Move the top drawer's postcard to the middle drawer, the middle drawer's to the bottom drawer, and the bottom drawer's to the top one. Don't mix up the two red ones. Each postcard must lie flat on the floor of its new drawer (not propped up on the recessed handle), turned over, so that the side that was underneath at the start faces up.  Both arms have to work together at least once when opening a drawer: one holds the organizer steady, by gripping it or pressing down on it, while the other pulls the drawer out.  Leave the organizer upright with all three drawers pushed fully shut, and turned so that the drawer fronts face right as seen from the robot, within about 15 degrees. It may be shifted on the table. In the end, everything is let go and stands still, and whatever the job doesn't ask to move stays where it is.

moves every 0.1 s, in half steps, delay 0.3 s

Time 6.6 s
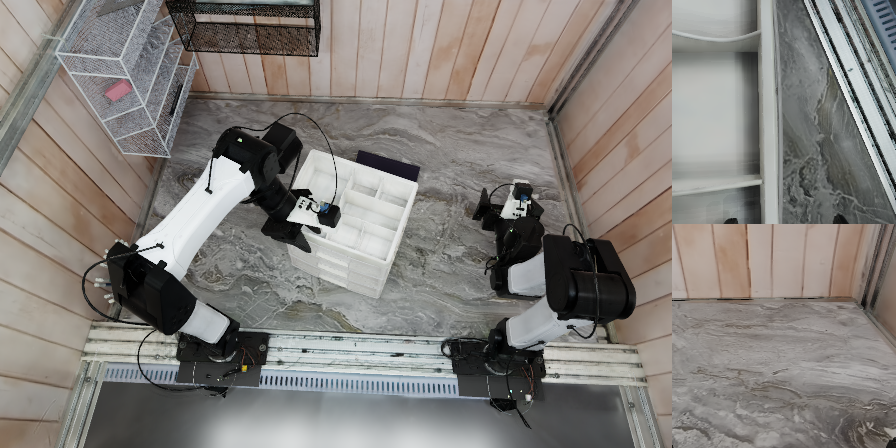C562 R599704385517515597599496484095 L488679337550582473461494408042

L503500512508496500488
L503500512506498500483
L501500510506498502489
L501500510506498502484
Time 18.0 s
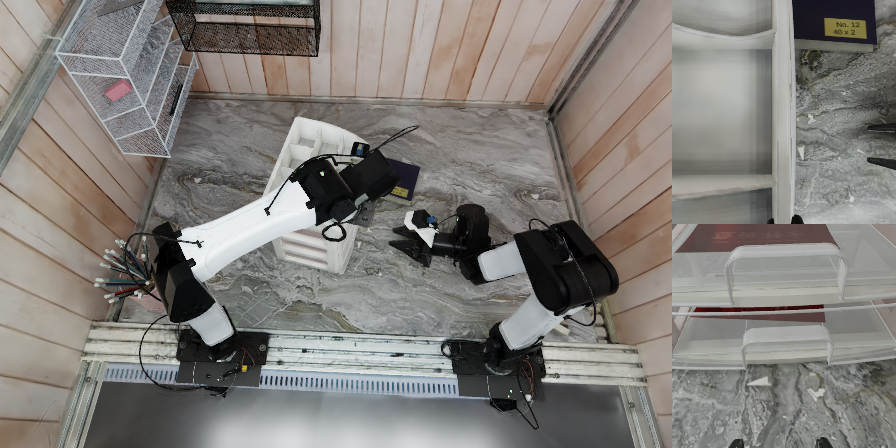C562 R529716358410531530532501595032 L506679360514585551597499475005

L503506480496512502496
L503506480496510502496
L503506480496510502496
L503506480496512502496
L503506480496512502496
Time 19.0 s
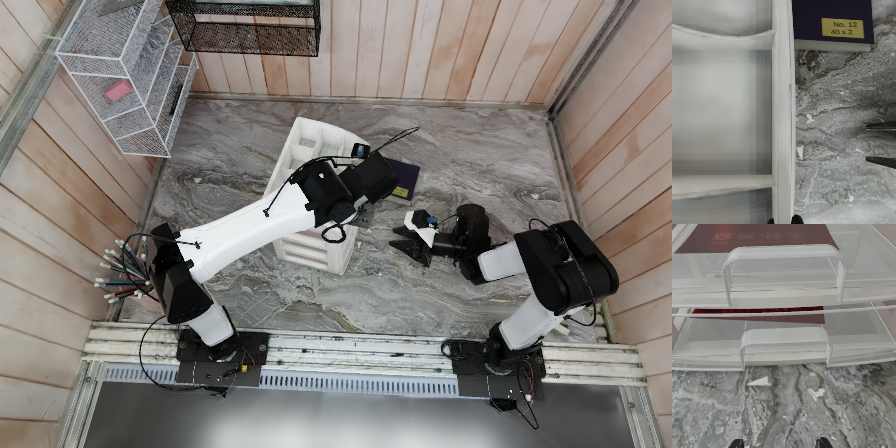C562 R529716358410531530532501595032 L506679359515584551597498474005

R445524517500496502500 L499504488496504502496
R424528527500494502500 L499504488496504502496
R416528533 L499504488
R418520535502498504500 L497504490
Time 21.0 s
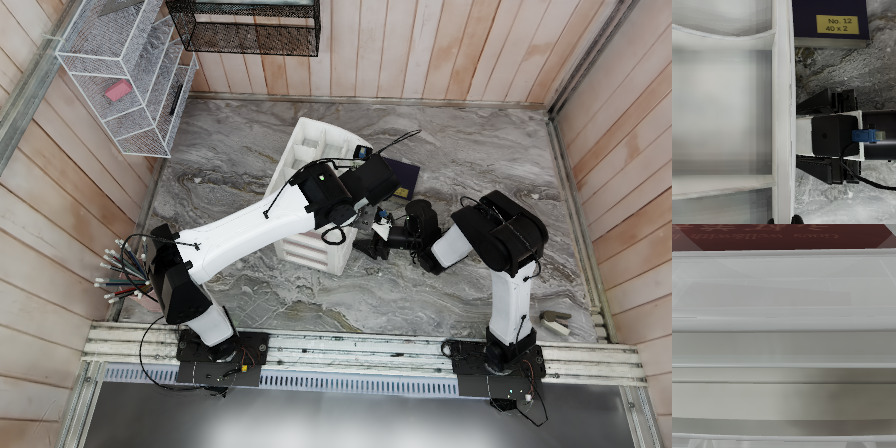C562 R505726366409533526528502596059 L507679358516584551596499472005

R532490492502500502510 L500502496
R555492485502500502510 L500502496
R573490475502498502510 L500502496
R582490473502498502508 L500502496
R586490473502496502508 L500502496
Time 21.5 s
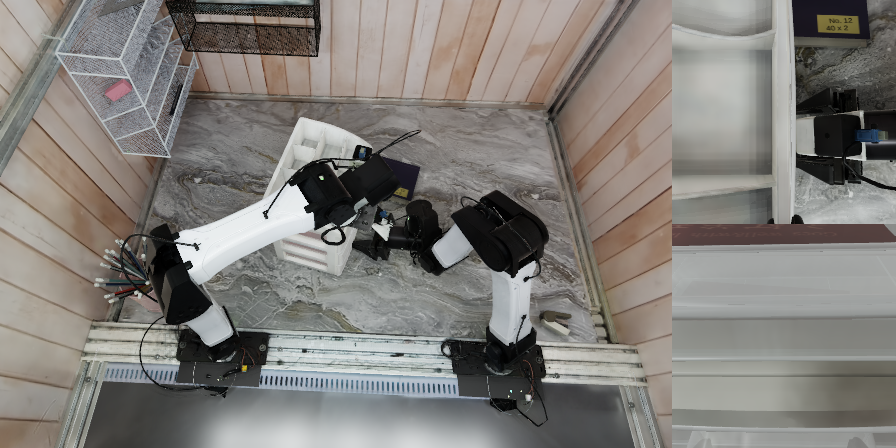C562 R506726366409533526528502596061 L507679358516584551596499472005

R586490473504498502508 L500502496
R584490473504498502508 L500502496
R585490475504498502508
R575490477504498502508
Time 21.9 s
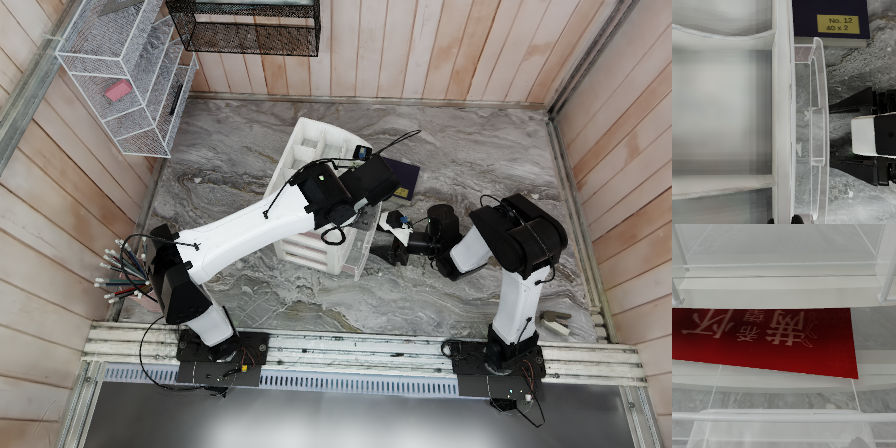C562 R518726362409533526528502596062 L507679358516584551596499472005

R569490480504498502508
R555490485504500502508
R545490487504500502507
R534490492504500502507
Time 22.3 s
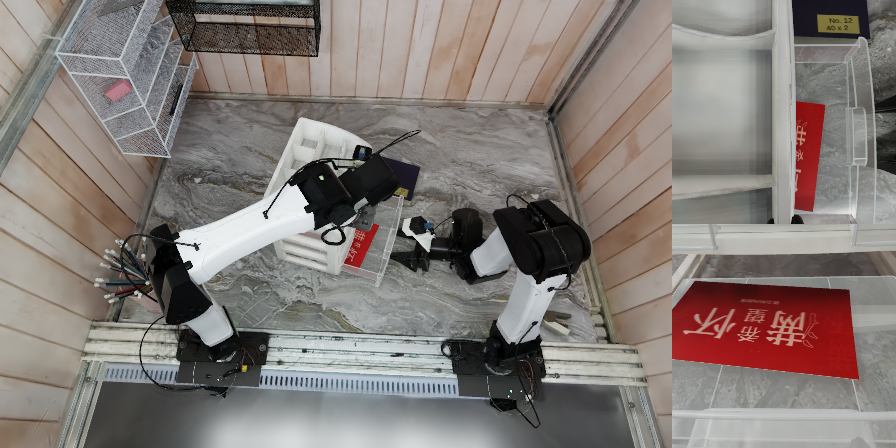C562 R530726358409532525527502596062 L506679358516584551596499472005

R526490494504500500508
R522490497504500500508
R520490497504502500508
R520490497504502502489
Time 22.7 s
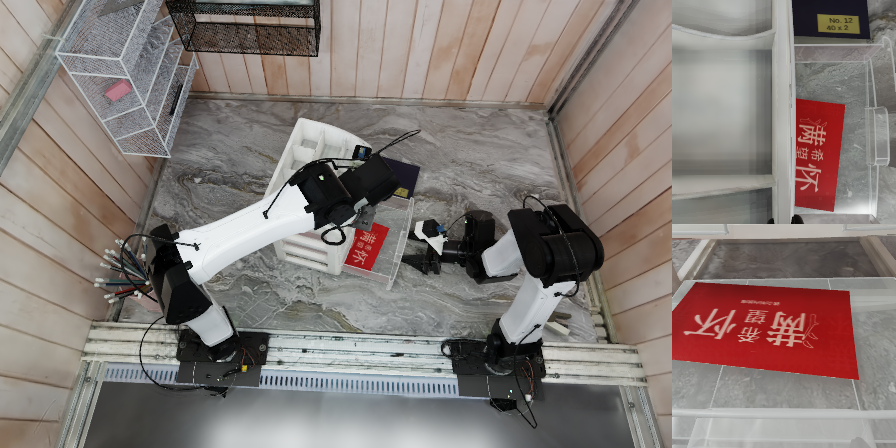C562 R536726356408532524527503596062 L506679358516585551596499472005

R522490499504502502489
R528490498504502502482
R525492488502500502490
R519494487500498502494
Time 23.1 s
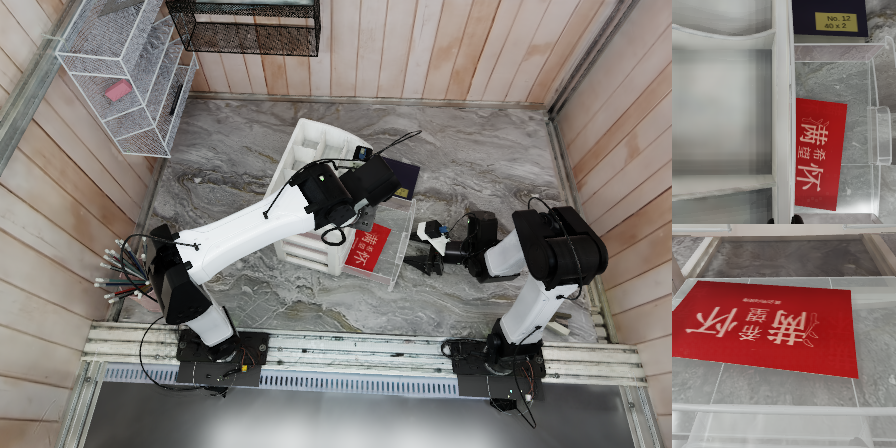C562 R538725356408532524527502596057 L507679358516585550596499471005

R500500500500500500500 L498502502
R500500500500500500500
hold
R504504496
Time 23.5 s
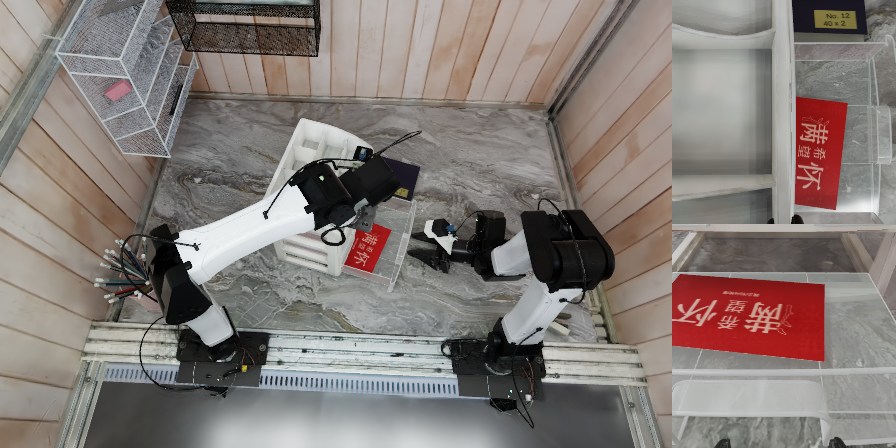C562 R541725358410532528530499595044 L507679357516585550596499471005

R503506492
R503506492
R505504484494500502488
R507502478492500502488
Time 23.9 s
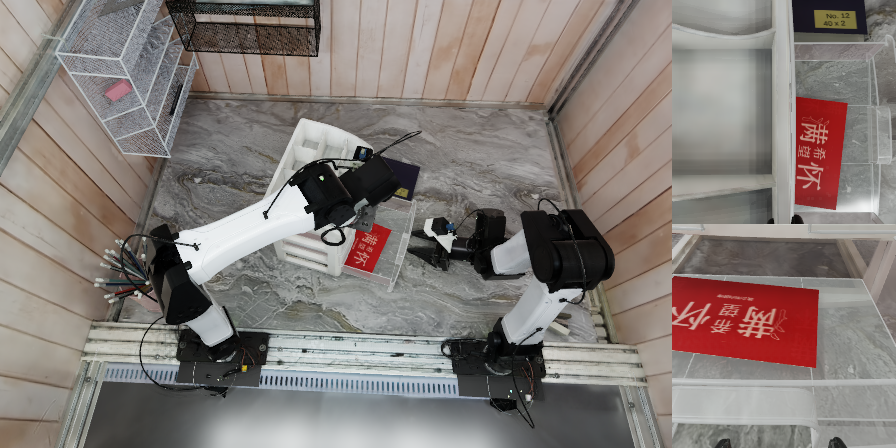C562 R541724359410532529530497595043 L507679357516585550596499471005

R510494463490500503493
R513486449488500505500
R513454449490498505500
R509430453490496507500
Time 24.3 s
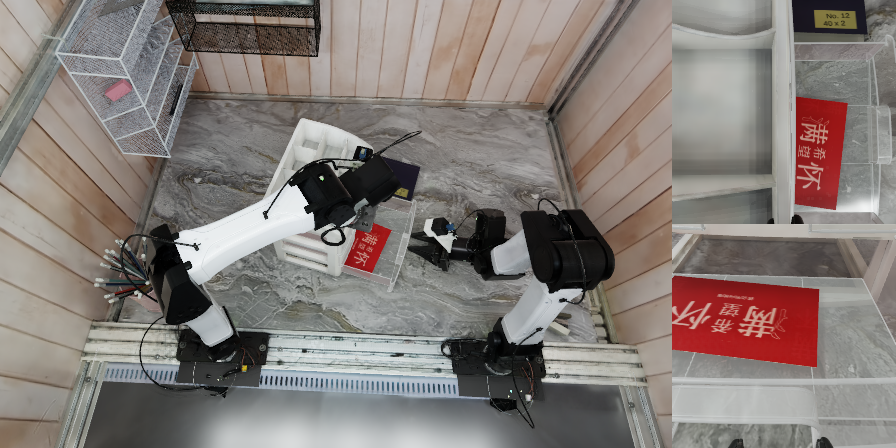C562 R541724358410532529530497595032 L507679357516585550596499471005

R500416462488494507500
R492418468484494505500
R465446482480494505500
R441472490478496505500
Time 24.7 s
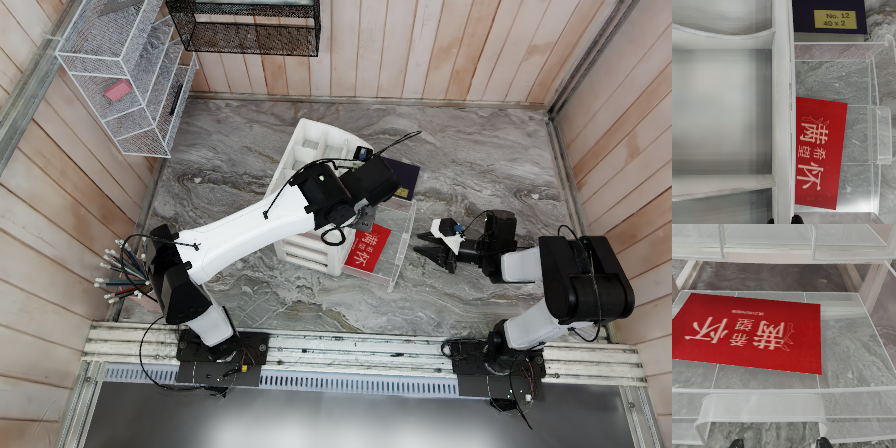C562 R544715355411531532532496595032 L507679357516585550596499471005

R414502501478498503500 L498502504
R405508524486504501500
R402508542492510500500
R401498554500512502500
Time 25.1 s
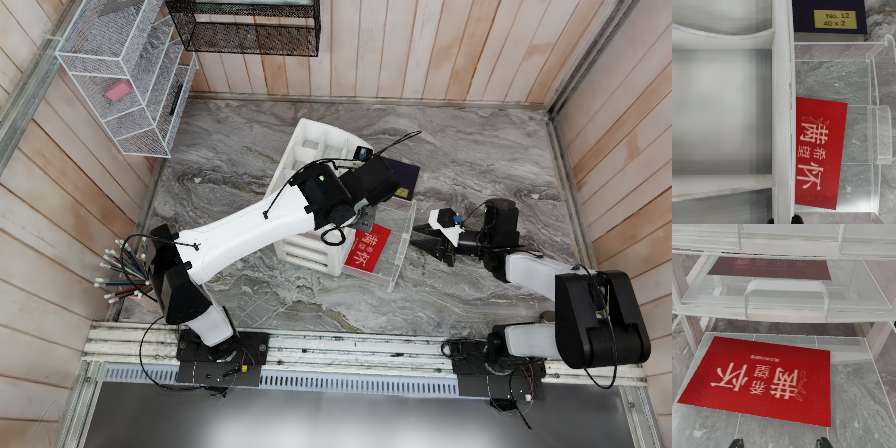C562 R537705353409530527527498596032 L507679357516585550596499471005

R413492554502514504500
R425490549504514504500
R444492540504512504500
R456494533502510504500
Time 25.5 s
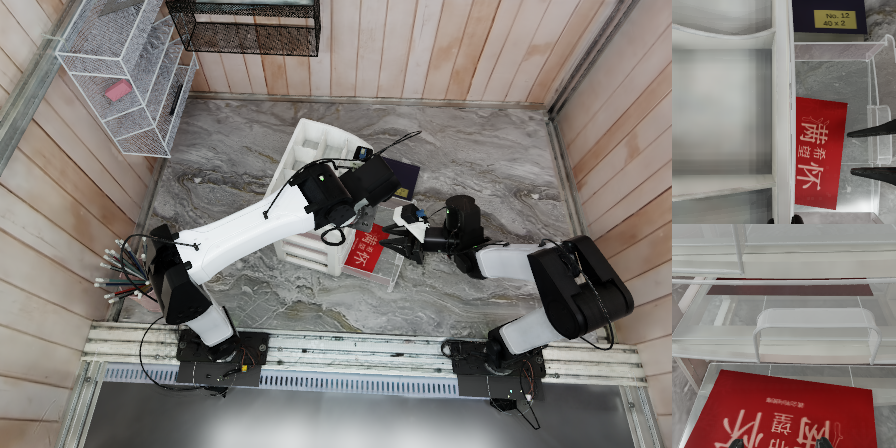C562 R520709356408533522525504597032 L507679357516585550596499471005

R466498526502508502500
R469500522500506502500
R477498515
R485498513
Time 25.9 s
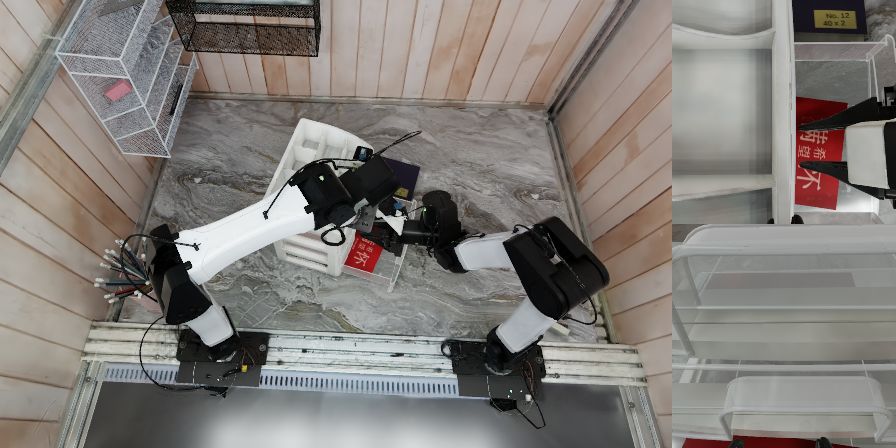C562 R510709361409532526528503596032 L507679357517585550596499471005

R492498506500504502510
R494500504500502500510
R496500502500502500518
R496500502500500502513
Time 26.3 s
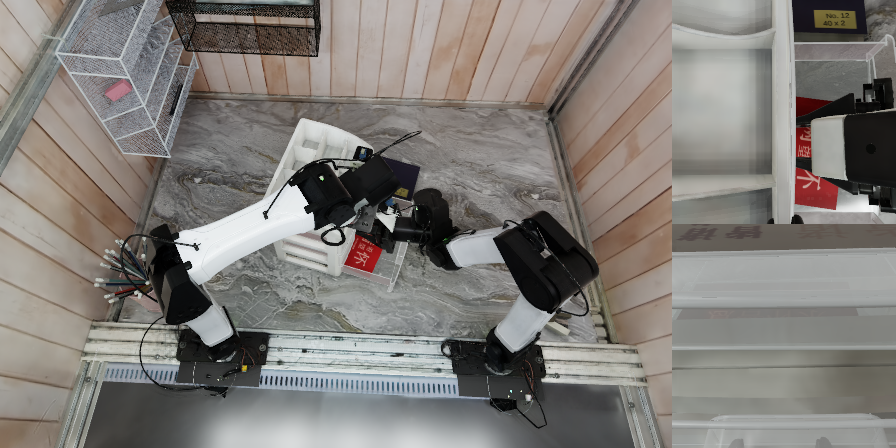C562 R506709363409532527530503595034 L507679357517585550596499471005

R496498502500500502516
R496498500500500502510
R496500496500498502514 L498502504
R496500492500496502509 L498502504
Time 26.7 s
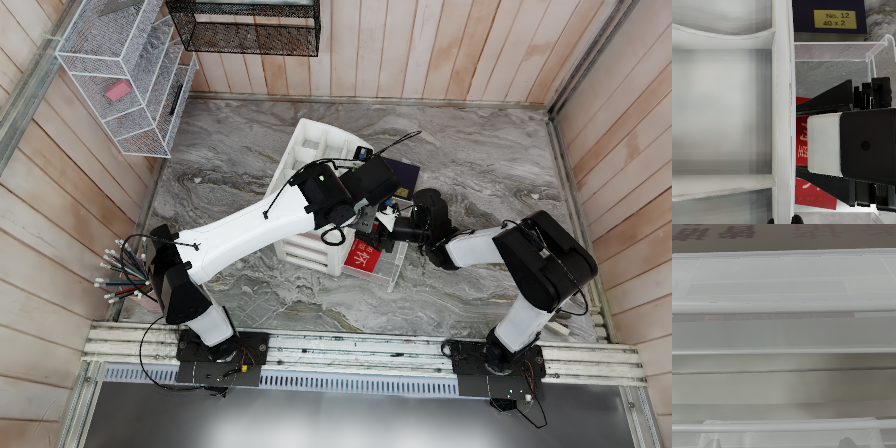C562 R506709364410532529531503595055 L507679357517585550596499471005

R503500490500496502508 L498502504
R513500487500496502508 L498502504
R535500480500496502508 L498502504
R556500472500496500508 L498502504
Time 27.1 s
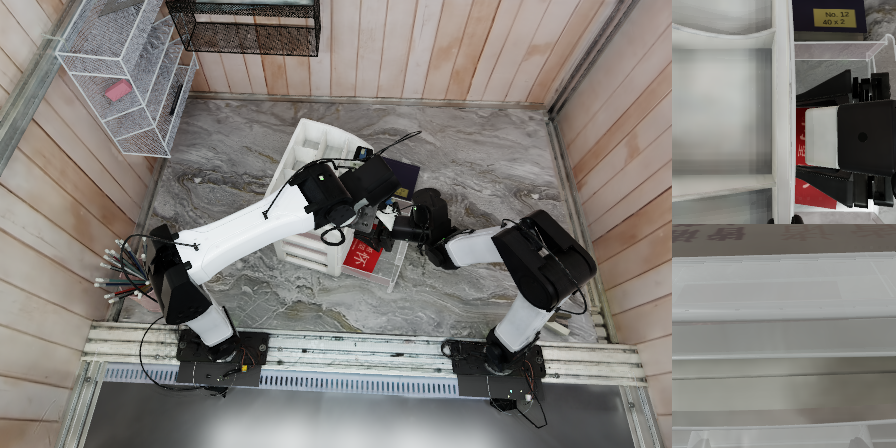C562 R506709365410532530532503595061 L507679357517585550595499470005

R574500463498496500508 L498502504
R582500463498496498508 L498502504
R584498463500496498508 L498502506
R584498463500496500508 L498502504
R582498463500496500508 L498502504
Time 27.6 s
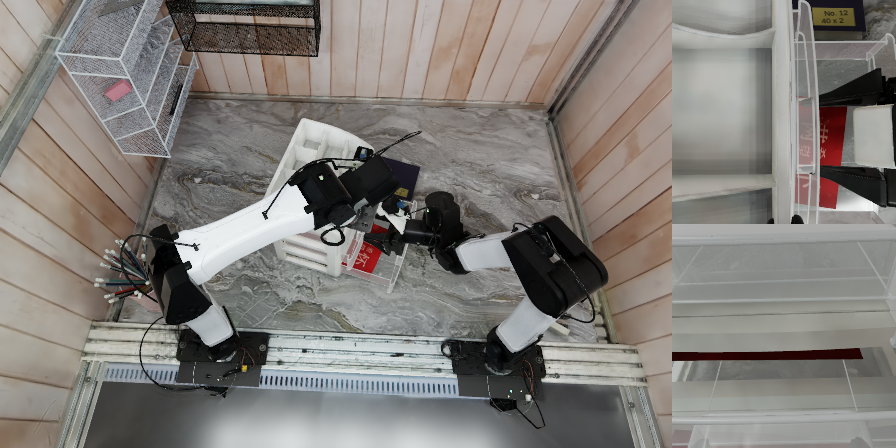C562 R514709362410531529532503595062 L507679357517585549595499470005

R580498463500496500508 L498502504
R572498467500496500508 L498502504
R564498470500496500508 L498502504
R551498475500496500508 L498502504
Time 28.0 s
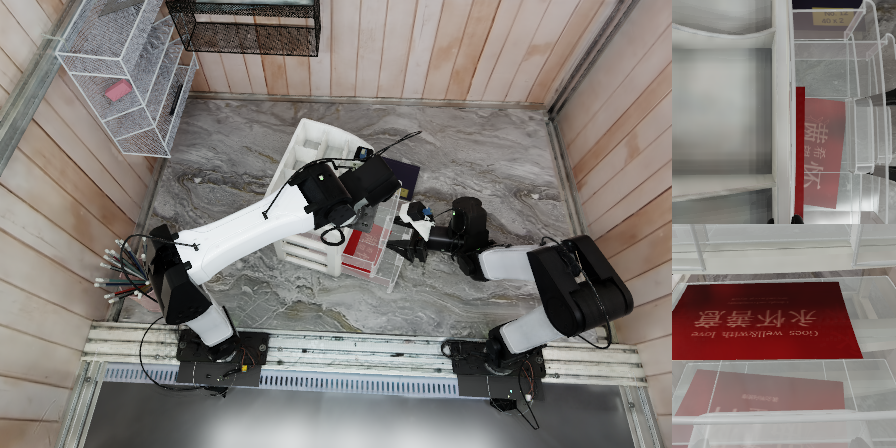C562 R527709358410531529532503595062 L507679357517585549595499470005

R543498477500496500508 L498502504
R531498482500498500507 L498502504
R523498485502498500507 L498502504
R519498487502498500507 L498502506
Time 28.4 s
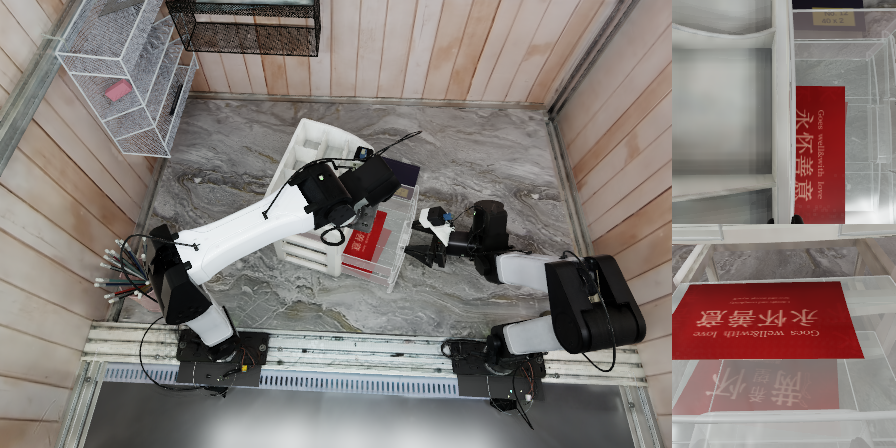C562 R536709355409532528531504595062 L507679357517585549595499470005

R519498489502500500507 L496502506
R519498489502500500487 L496502506
R521498489500500500487 L498502506
R523500487500500500481 L498502506
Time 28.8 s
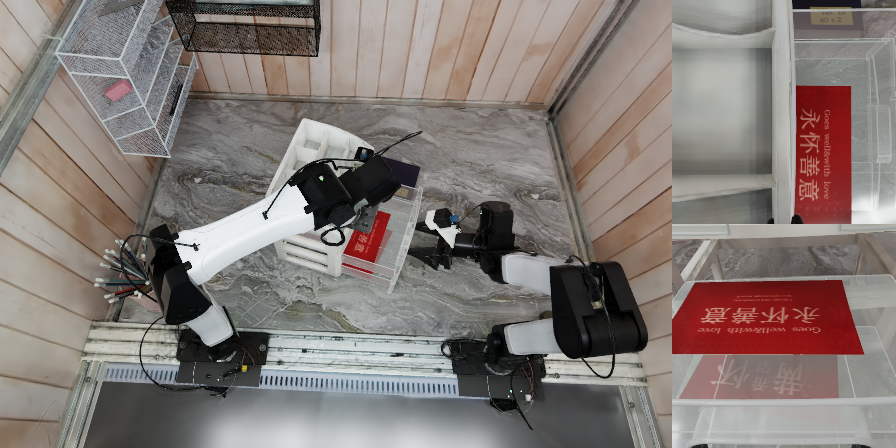C562 R538708354409531527530504595064 L507679357517585549595498469005

R523500481498498500490 L498502506
R517500483500496500494 L496502506
R500500500500500500500 L498502506
R500500500 L498502506
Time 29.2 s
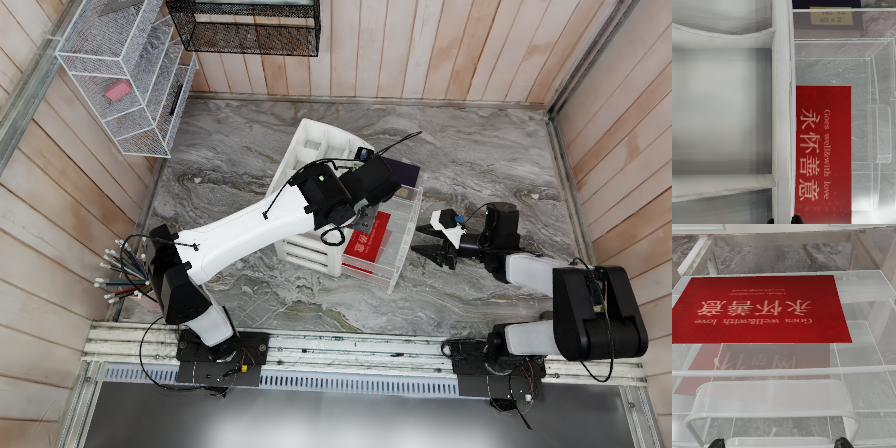C562 R541708354410532529532503595046 L507679357517585549595498469005

L498502506
R506502500 L496502506
R504502500 L496502506
R504502498 L498502506
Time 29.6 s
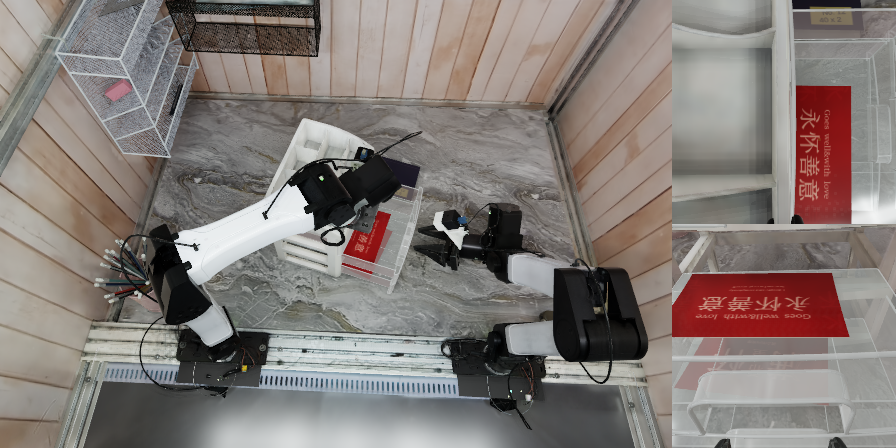C562 R542708353410531529531502595043 L507679357517585549595498469005

R504502498 L498502504502498500532
R504502498 L498502506502496500532
R504502498 L497498508504496500522
R502502496 L489498515504492504500
R502502498 L487492515506492504500
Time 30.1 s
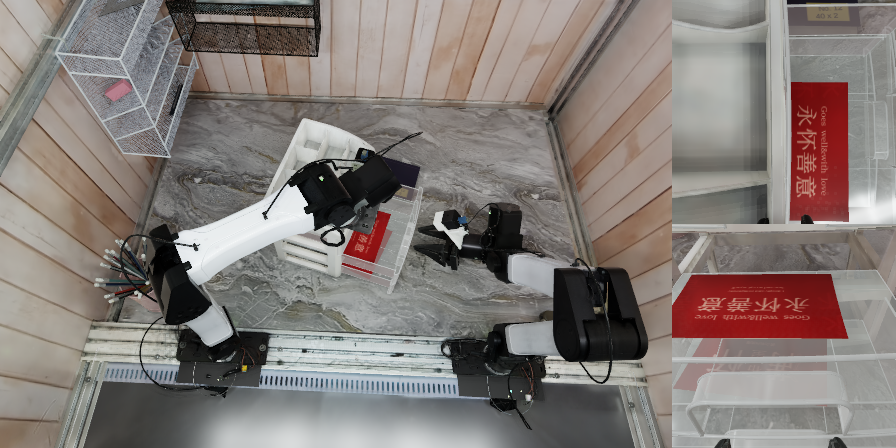C562 R542708354410531529531502595043 L508680356519586547595497468024

L487486513506492504500
L486464507508490503500
L488440503510490501500
L494414502514490497500
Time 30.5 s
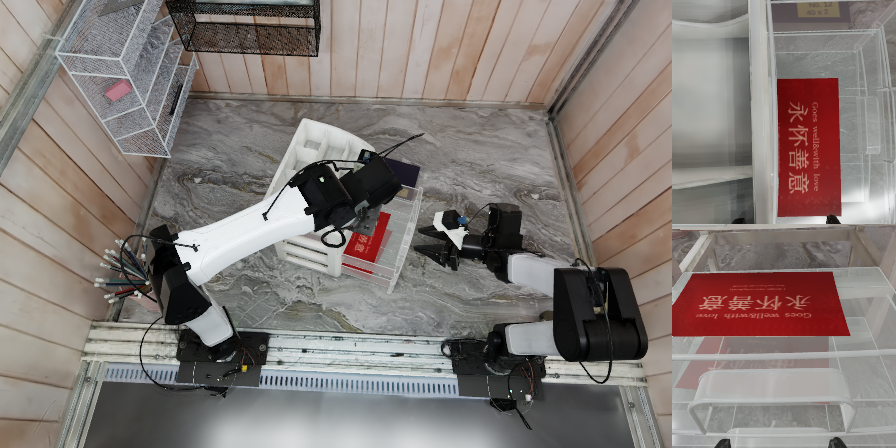C562 R542709353410532529531503595043 L508680355520586546594496466035

L502386506521490489500
L508380505531502490500
L508388503540512496500
L504410502551536509500
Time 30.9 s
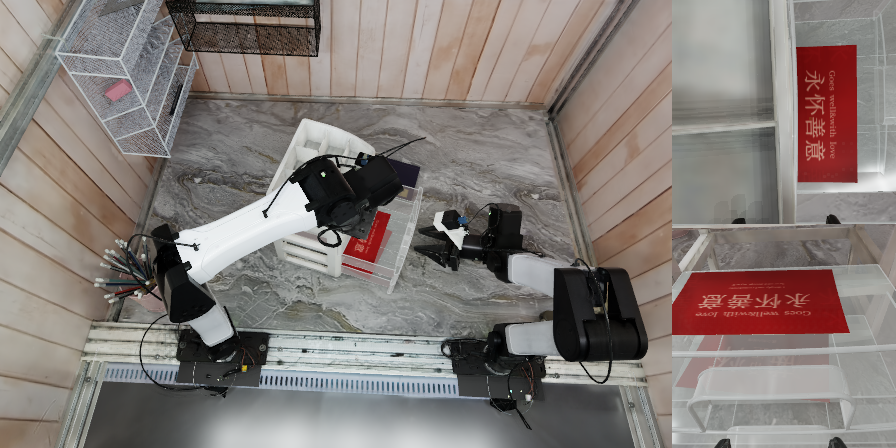C562 R542709353410532529532504595043 L504677350513591540594502465035

L504420502561554518500
L502420502570570524500
L500414502576578523500
L506410506577582521500
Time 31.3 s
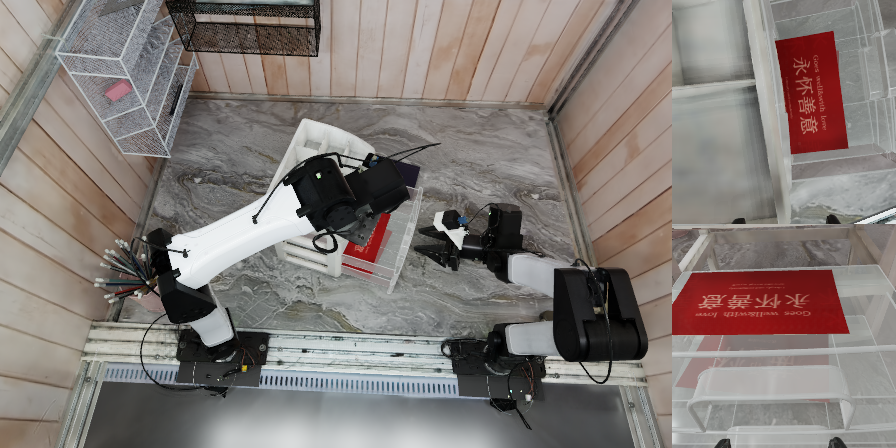C562 R542709353410532529532503595043 L505668344513589543587511451035

L514408505577582519500
L520408505575584519500
L522408501575584517500
R502492496498502498485 L522408499573584517500
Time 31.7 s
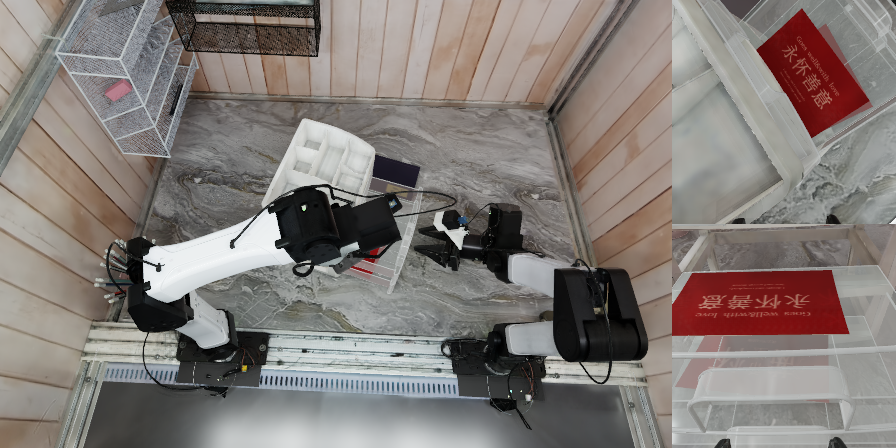C562 R542709353410532529532503595043 L502666336517584552550538422035

R503486492496502498485 L522404495571584516500
R503468490479510491478 L532418496567576510465
R503458490461518484485 L538436498561568506465
R498448492436530476491 L558478504550550493485
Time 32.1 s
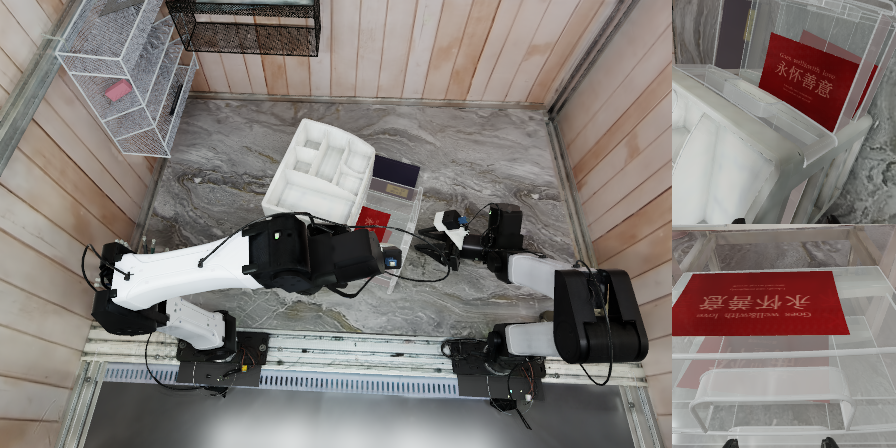C562 R542708353410532529532503595033 L501664330529577557495561421035

R495454490416536471500 L579510511537532482500
R491472487396548466514 L599534516528518468500
R495486484386558465514 L615540515519512459500
R485510481384570467509 L620532529513510453500
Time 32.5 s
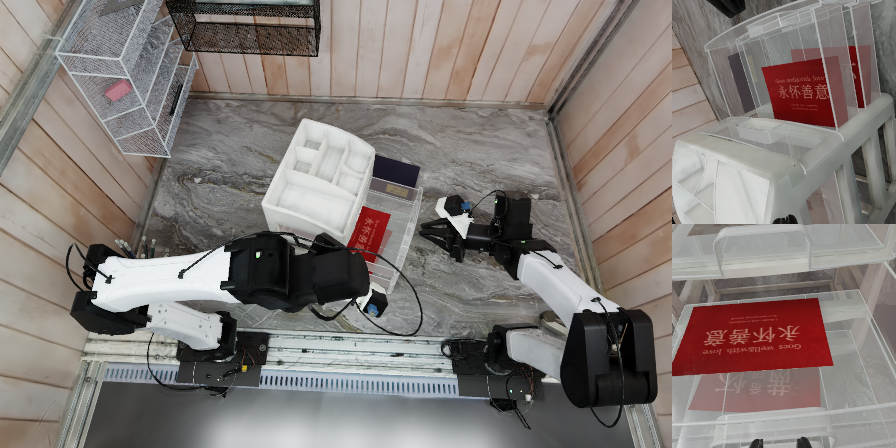C562 R542695354414539532539509592015 L502669325537574556453567442000

R479530483388582469500 L623526540507508453500
R473542486398590472500 L615504571503510456500
R472538496408594472500 L606492596499512458500
R470530506418596473500 L596484594501510460500
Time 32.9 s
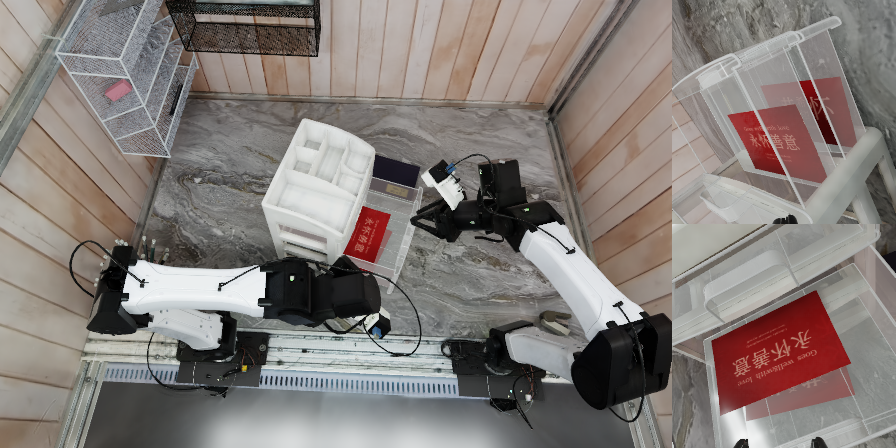C562 R536685355426562527559540570028 L509690324539575553442565451000

R469522512424596475500 L589484581506510462500
R471530510432590470500 L582484557512508461500
R474538506438582466500 L575478551518500461500
R486558503453562461500 L571460550522494461500
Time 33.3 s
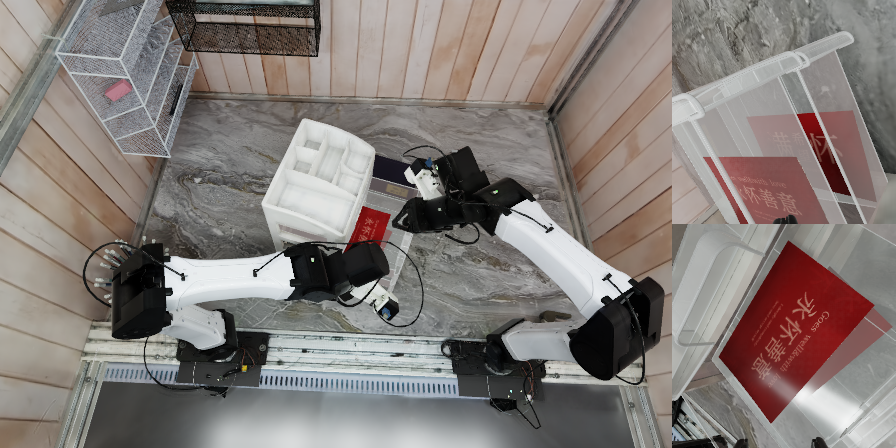C562 R528689354443580519582553522028 L516703334541580543439560448000

R498572500465544456500 L575444547524490460500
R510566497478528461500 L579432545524488460500
R510552499486518467500 L585426541524486460500
R512530499495510478500 L590418536524486460500
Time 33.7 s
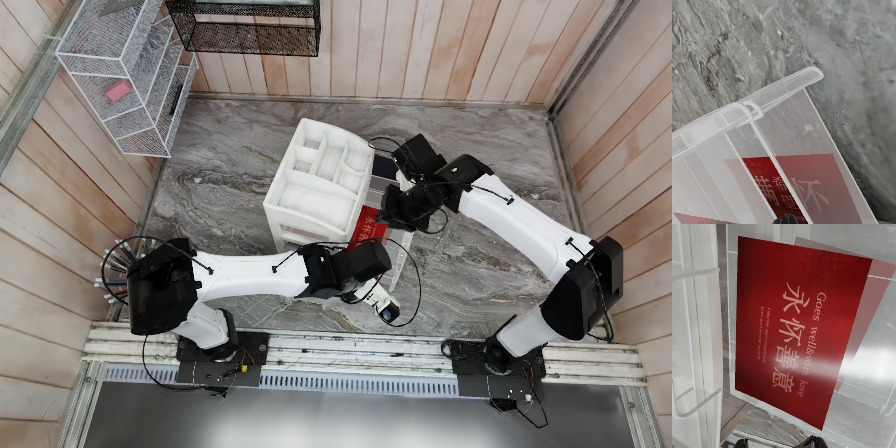C562 R521693356459591511588542480028 L520712334544582536435557450000

R510518501499506484500 L596410536523484458500
R508514501499504488500 L590404536521482457500
R506514502499502488500 L581406539521482459500
R506512502499502490500 L567410542522482461500
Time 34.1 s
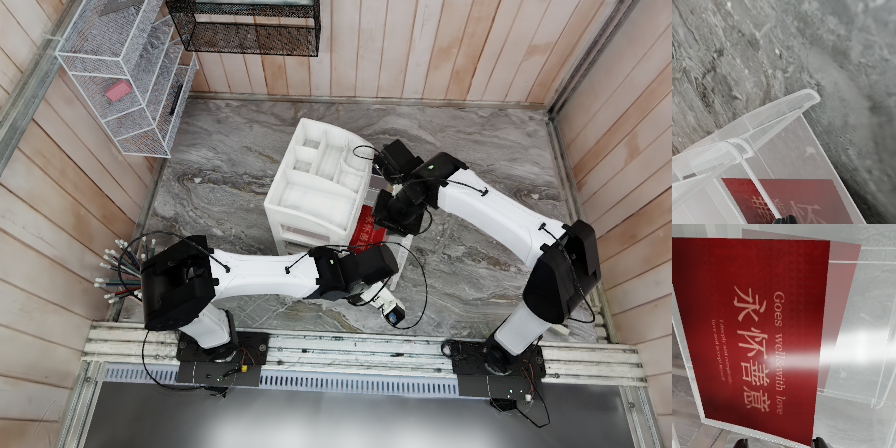C562 R522699355471595506591530470028 L524715334544582536434557451000

R504514502499502490500 L561412544522482461500
R504514500500500492500 L557412545520482461500
R504508500 L557412545520482461500
L557412545520482461500
